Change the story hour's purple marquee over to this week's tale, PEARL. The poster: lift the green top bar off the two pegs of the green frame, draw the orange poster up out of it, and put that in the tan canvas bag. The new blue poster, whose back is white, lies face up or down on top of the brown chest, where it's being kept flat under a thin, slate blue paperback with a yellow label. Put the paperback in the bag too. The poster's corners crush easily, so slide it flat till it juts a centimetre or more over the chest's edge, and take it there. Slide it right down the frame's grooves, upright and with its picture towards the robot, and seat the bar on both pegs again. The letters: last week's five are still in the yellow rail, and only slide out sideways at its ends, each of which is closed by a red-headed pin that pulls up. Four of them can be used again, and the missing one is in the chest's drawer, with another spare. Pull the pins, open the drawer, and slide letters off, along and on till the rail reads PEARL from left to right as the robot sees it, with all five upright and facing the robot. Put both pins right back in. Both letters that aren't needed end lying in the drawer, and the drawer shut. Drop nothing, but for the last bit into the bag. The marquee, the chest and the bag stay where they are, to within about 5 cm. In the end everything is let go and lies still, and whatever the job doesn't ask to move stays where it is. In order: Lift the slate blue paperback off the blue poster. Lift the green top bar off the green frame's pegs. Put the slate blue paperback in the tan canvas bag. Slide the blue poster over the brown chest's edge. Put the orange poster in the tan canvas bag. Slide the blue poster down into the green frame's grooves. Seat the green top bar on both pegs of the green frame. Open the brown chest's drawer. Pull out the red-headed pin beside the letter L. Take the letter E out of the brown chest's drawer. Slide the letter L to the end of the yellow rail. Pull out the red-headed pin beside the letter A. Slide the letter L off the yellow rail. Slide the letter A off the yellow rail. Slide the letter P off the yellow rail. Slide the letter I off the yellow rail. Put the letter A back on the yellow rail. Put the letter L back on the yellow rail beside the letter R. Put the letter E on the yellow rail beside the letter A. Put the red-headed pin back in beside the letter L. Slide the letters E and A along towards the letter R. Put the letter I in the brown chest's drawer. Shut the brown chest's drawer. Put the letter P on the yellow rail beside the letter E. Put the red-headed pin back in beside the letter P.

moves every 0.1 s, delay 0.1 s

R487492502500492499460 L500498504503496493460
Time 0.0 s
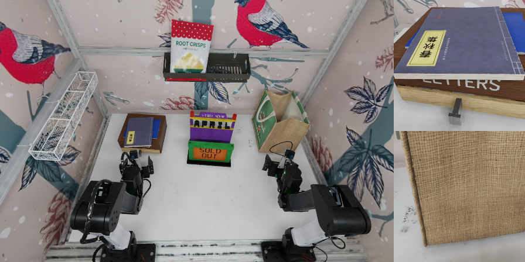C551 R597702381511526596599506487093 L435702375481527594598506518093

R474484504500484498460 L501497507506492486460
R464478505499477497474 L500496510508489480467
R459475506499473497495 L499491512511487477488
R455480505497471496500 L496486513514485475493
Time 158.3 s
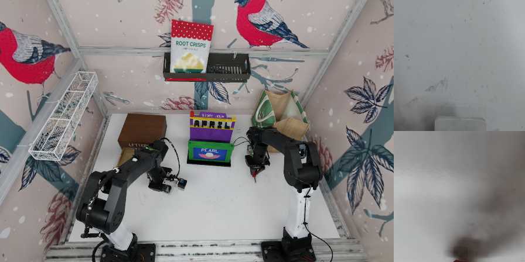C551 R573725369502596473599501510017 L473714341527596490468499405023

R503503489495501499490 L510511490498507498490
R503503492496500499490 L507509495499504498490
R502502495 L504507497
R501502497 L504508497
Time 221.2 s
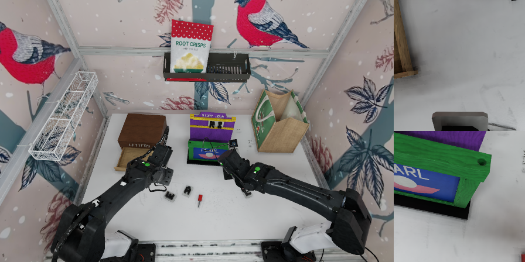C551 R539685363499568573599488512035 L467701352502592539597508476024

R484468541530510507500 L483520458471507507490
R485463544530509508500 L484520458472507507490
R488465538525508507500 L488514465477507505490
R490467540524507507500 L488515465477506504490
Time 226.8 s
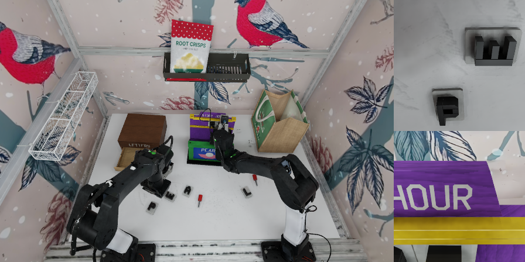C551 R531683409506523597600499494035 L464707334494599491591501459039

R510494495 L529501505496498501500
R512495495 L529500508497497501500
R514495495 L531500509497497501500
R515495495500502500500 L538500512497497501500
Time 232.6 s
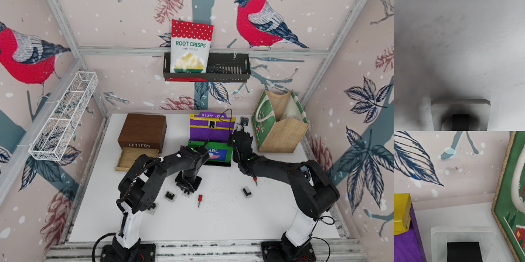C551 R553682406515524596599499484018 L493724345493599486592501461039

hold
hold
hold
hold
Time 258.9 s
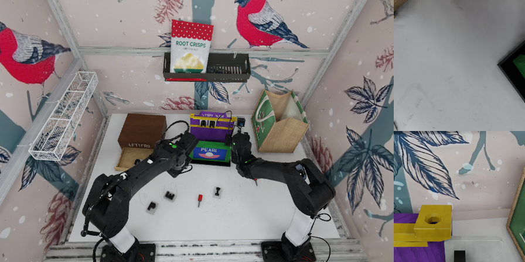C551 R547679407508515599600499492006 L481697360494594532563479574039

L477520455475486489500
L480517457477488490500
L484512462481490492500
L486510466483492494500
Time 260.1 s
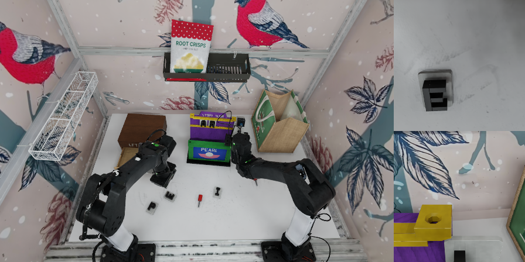C551 R547679407508515599600499492006 L472707346512599499541496591039

L493500480493499501500
L493498481494499502500
L492498481494499502500
L492498482495499502500
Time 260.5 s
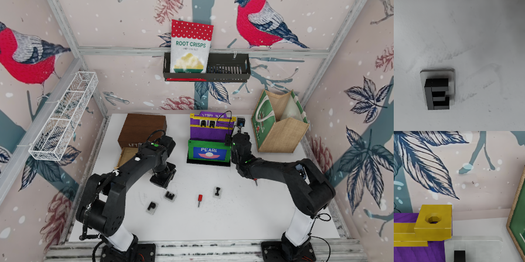C551 R547679407508515599600499492006 L473707346513599498541497591039

L492498482495499502500
L492498483495499502500
L492498482495499502500
L493499484495499502500
L494500488496499501500
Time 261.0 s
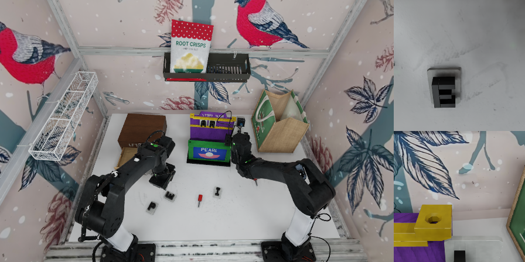C551 R547679407508515599600499492006 L472707344512599496541498591039

L497501493497499501500
L498501497
hold
hold
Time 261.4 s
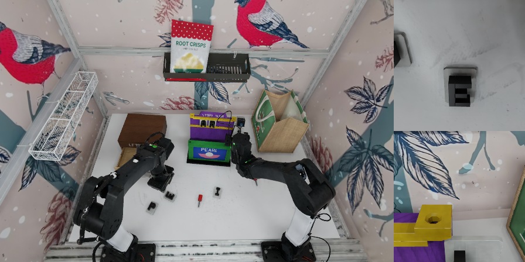C551 R547679407508515599600499492006 L471707341511599493540502592039

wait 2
R499500501 L503514500
R498500502500501500494 L506525499
R497500502 L506525500500501500500
R497498502 L508524504
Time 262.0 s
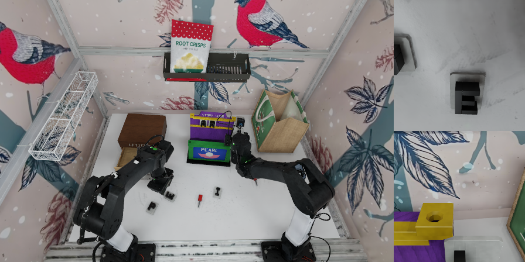C551 R547680407508515599600499492006 L470710339511599491539504592039

R498499501 L509524507
R498499501 L509525505
L508522504
R498500501 L507518505
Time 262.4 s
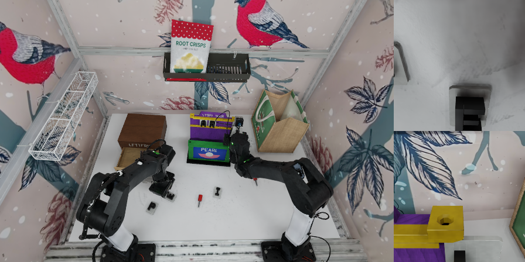C551 R546679408507514599600499493006 L471716339511599491539504592039

R498500501 L506515505
R498500501 L505515505
L505512504
R498500501 L504513503
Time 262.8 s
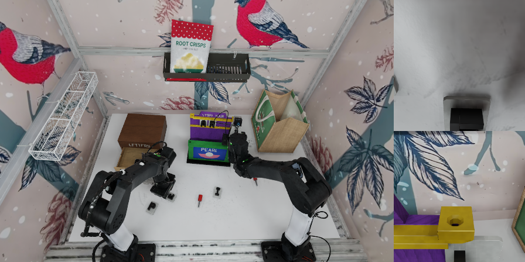C551 R544679408507514599600499493006 L472720339511599492539503592039

R497500501 L504513503
R496500501 L504513502
R498501500 L504511502
L504508503
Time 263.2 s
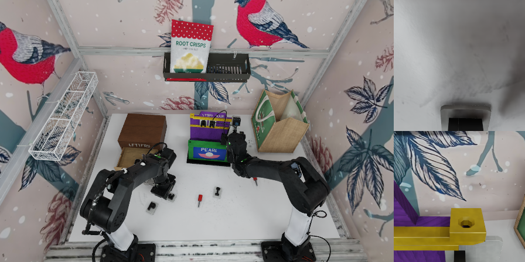C551 R543679408507514599600499493006 L472722339511599493539502592039

R502501500 L503506503
R502501500 L503505502501502500500
R502501500 L503505502
L502505501
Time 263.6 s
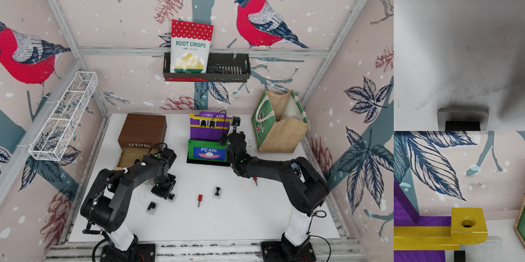C551 R543679408508514599600499492006 L472722340511599493539502592039

L502504501
L502504500
L502503501
L501502500
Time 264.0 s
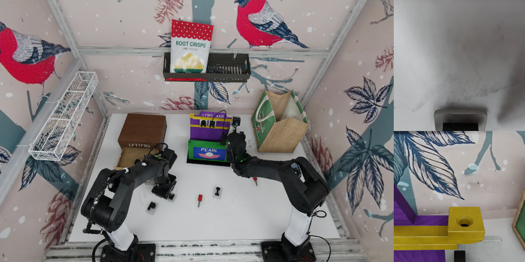C551 R543679408509515599600499492006 L472723340512599494540501592039

hold
hold
hold
R497500500 L500500500500500500461
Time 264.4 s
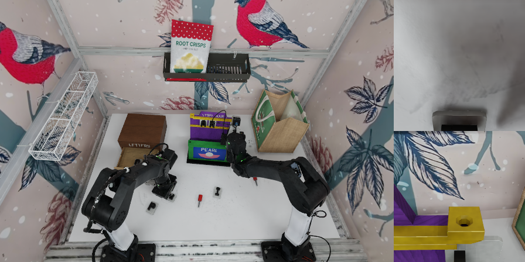C551 R543679408509515599600499491006 L473723340512599494540501592039

R494500500 L500500500500500500461
R492500500501499500494 L500500500500500500478
R491501500500498500494 L500500500500500500478
R492501501 L500500500500500500478
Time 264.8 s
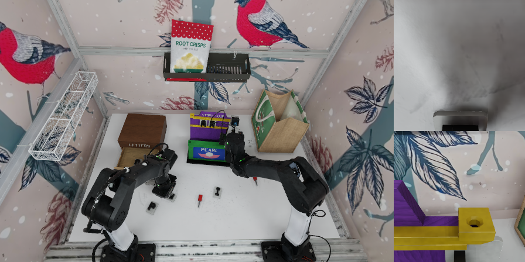C551 R542679408508514599600499492006 L473723340512599494540501592023

R490500501
R492500500
R496501500
L500485502501500499490
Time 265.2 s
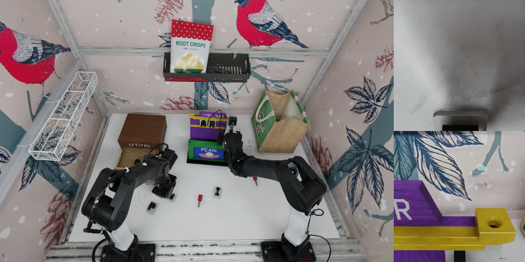C551 R539679408507514599600499493006 L473723340512599494540501592023

L500470504502501499490
L500459505503501499490
R499501500500499500514 L499450512509504502490
R499501500500499500507 L496450514514507506490
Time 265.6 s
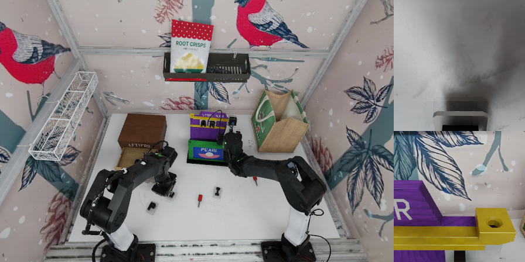C551 R539679408507514599600499493007 L473718341512599495541500591023

R500501500500499500505 L491462514516510511490
L487473514518511513490
R495501500 L485478518519511514490
R490501500 L485478523522511514490
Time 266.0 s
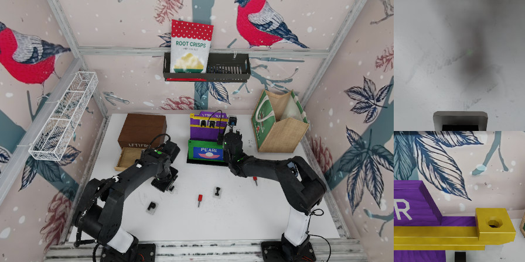C551 R539679408507514599600499493013 L473709345505600507551491586023

R486501501 L487478526524512514490
R485500501 L487477528525512514490
R492499501 L488476530526512514490
L489474532526512513490
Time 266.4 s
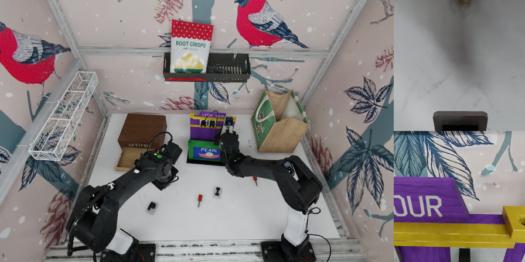C551 R534679408504514599600499496013 L470705349495597524563484576023

R502500500 L490472533527512513490
R503500500 L490471534528512513490
R503500500 L491469535528512513490
L492468535528512513490
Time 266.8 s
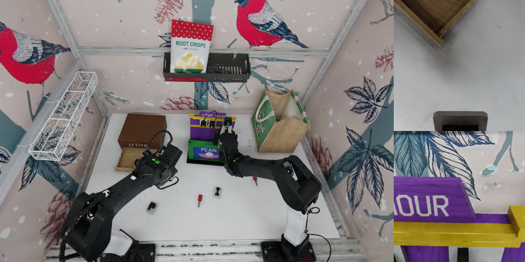C551 R534679408505514599600499495013 L467702355488589543575480563023

L493466537529512512490
L494465537530512512490
L495462539530512512490
L497460541531512511490
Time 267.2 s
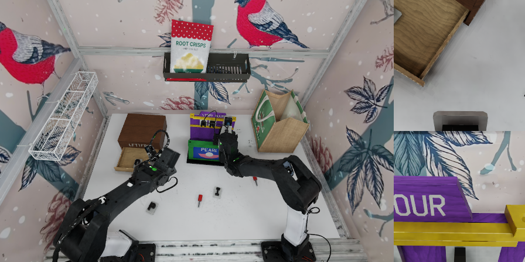C551 R534679408506514599600499494013 L465698362486578561586479546023

L500460543530512511490
L501461544530512510490
L504458546531512510490
L505457547531512510490
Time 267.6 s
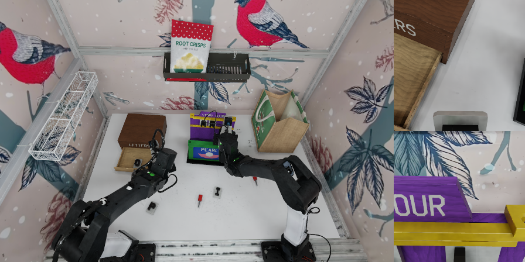C551 R534679408506514599600499494013 L465695371489562577594482528023

L509455549531512509490
L513451551531512507490
L513451544528510504490
L517453544526509504490
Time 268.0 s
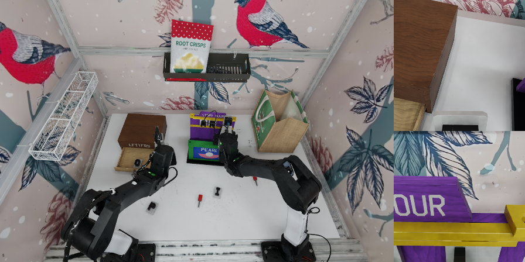C551 R534679408506514599600499494013 L467691382493546589598489513023

L521452546525508503490
L524452551525508503490
L526452550525508502490
L526452545524508501490
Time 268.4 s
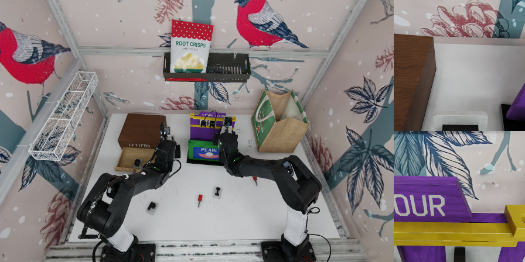C551 R534679408506514599600499494013 L473689394499535594600496503023

L524454538522507500490
L523457530519505499490
L521460523516503498490
L519463519514501498490
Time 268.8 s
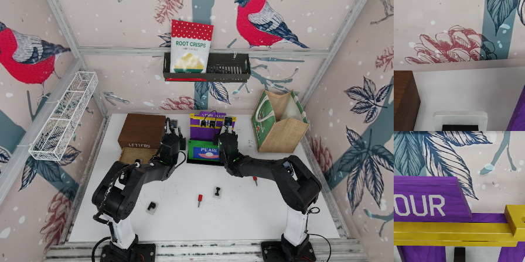C551 R534679408506514599600499494013 L479686404503525597600500497023

L515467514512501497490
L512470511511500497490
L509473509509499496490
L509474509509498496490
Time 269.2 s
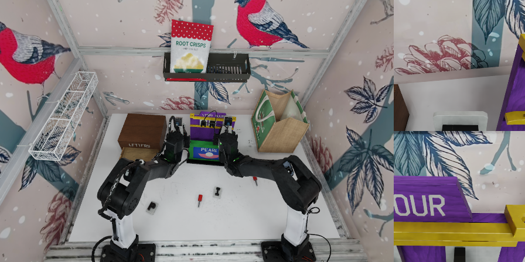C551 R534679408506514599600499494013 L484684407506522597600501494023

L510474509508498496490
L509476509508498496490
L506476508507498496490
L502477507507498496490
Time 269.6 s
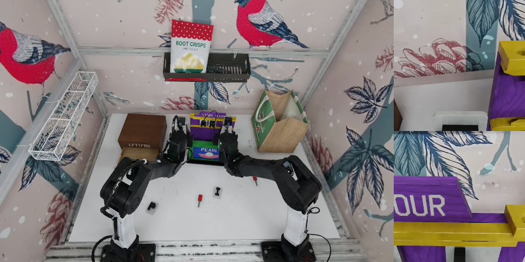C551 R534679408506514599600499494013 L487684408507521598600501493023

L500477507507498496490
L499476507508498496490
L499475507508498496490
L498475507508498496490
L499476506508498496490
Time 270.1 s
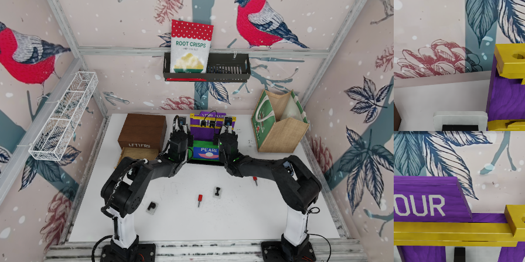C551 R534679408506514599600499494013 L488683408506520598600501493023

L499479505507498497490
L499480505507498497490
L499480505507499497490
L499480505507499497490
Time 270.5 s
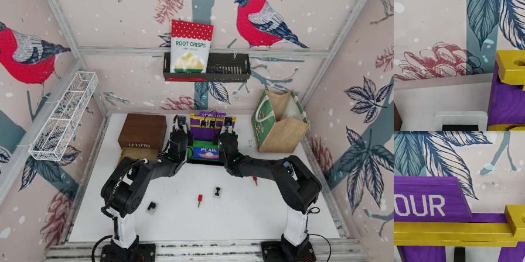C551 R534679408506514599600499494013 L487682408506519598600501494023

L500483504506499497490
L500488503504499498490
L499494501
hold
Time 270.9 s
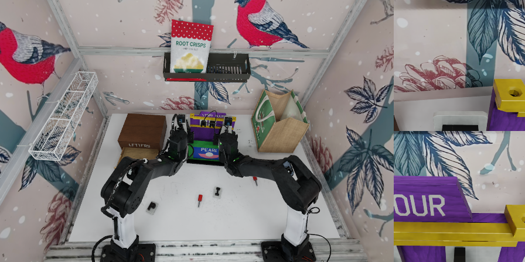C551 R534679408506514599600499494013 L488677410505513599600499495023

hold
hold
hold
hold
L500502499
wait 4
R501496488501499501500 L502502500
R502493476 L504503501
R507495463497499501500 L505503502
R510495455492499500500 L507503502
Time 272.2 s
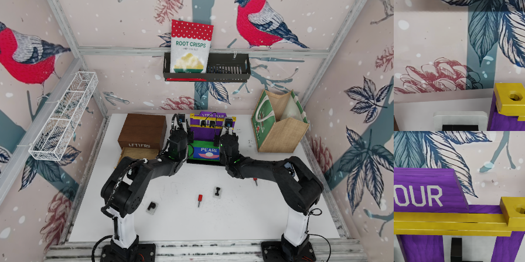C551 R535680405505515599600499495013 L487677410505513599600499495023

R518495466487500501525 L508503502
R525500477483501501525 L508502502
R530512484478501499515 L507502502
R531522484474499498500 L506502502
